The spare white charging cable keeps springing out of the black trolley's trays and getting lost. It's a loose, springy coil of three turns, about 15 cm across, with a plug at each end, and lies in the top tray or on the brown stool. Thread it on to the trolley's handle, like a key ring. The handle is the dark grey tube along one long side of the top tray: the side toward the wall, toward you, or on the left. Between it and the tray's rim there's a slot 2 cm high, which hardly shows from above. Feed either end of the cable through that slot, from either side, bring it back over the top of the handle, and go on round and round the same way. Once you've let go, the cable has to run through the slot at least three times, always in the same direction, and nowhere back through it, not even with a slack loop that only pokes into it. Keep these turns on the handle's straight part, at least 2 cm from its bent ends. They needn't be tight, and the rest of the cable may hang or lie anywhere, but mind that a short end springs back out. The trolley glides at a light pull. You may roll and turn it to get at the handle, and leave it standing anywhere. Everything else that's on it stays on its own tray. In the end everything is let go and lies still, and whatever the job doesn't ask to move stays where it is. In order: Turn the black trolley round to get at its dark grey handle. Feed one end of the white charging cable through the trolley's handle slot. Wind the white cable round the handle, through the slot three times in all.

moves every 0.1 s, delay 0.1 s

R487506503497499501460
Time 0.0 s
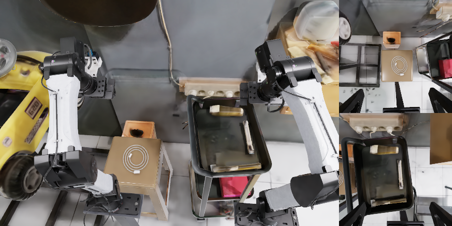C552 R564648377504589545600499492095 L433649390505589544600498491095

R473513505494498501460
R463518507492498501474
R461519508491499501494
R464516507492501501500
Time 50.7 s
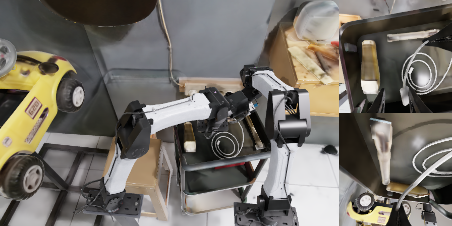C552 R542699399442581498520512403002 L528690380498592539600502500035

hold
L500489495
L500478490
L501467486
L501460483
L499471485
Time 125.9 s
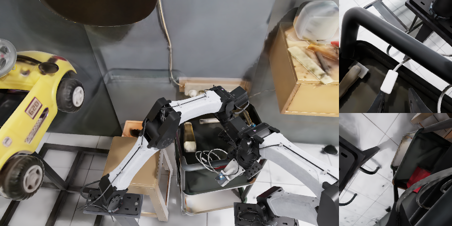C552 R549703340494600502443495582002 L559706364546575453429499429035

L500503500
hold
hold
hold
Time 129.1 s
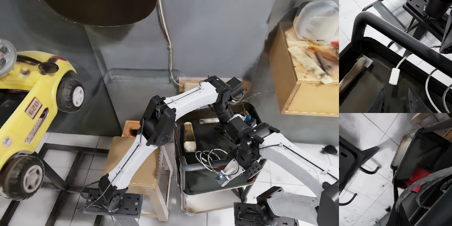C552 R549703340494600502443495582002 L554699369545575453429499430035

hold
L504505498499501500500
L509509496
L511512494
L512517492
L510519494
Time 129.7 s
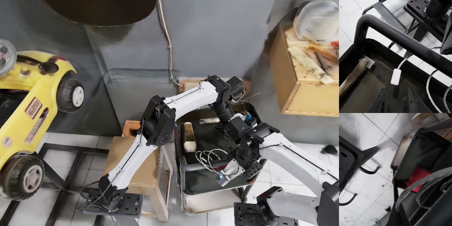C552 R549703340494600502443495582002 L555698369547575453429501430035

L510522492499501503500
L508525492498500504500
L508527492498500504500
L508529493498499504500
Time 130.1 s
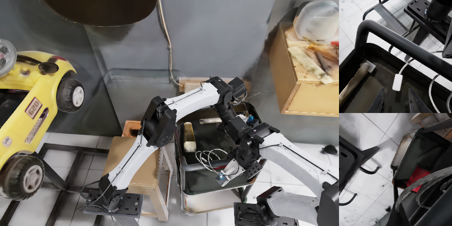C552 R549703340494600502443495582002 L557698367548575454428503431035

L507531492497499505500
L506533492497499505500
L506530494497499505500
L504529495497499505500
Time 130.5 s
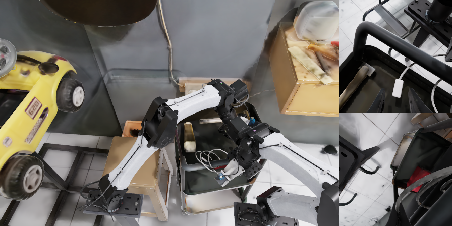C552 R549703340494600502443495582002 L559700366548575453428503431035

L503526496498499505500
L503526496498499505500
L502526495497499505500
L501526496497500505500
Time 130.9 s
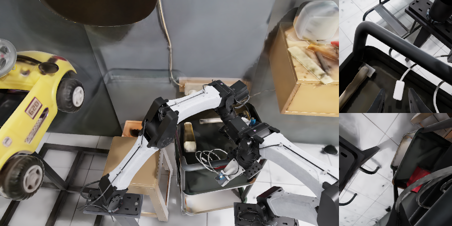C552 R549703340494600502443495582002 L559701366548574453428503430035

L500524496498500505500
L500516498499500504500
L500505499
L501498501
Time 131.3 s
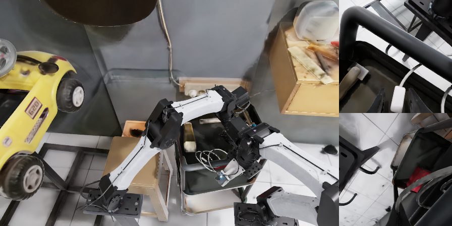C552 R549703340494600502443495582002 L559707364544575451428497431035

L500497502
L500497503
L500497502
L500497502
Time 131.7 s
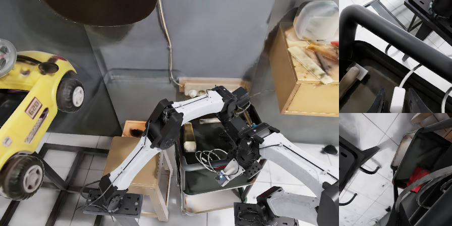C552 R549703340494600502443495582002 L559707364544575451428497430035

L501496502
L501496502
L501496501
hold
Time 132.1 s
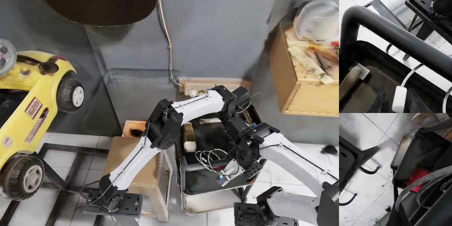C552 R549703340494600502443495582002 L560706365545576452428499430035

hold
hold
L499500499499500500465
L499500500499500500465
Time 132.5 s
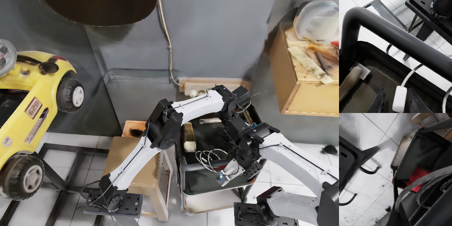C552 R549703341494600503443494582002 L560706365544576452428498431016

L500500500500500499485
L502500501501500498488
L502500501501500498488
L501500501500500499488
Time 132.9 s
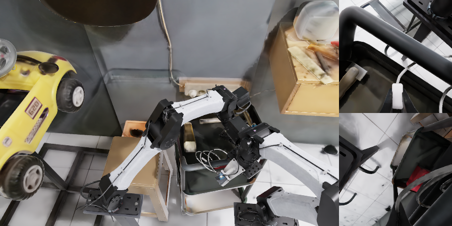C552 R549703341494600503443494582002 L559707364543576451428497431013

L502498501
L502497500
L502497500
L502497501
L502497501
L502498500
L501498500
L501498500
L501498501
L501498501
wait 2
